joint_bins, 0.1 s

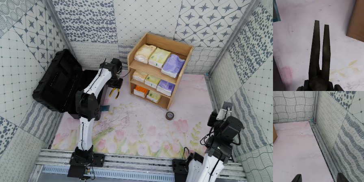R joints -32 29 45 -35 -9 -13, 219 -403 295, 87 -36 -34, -32 -93 17, 46. L joints -16 126 123 -75 0 -5, 458 179 133, 18 -5 -98, -18 -98 2, 39. Camera -138 0 959, 57 4 -82, 7 -100 0

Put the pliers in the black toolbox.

128 128 128 128 128 128 126 142 128 127 128 137 136 76
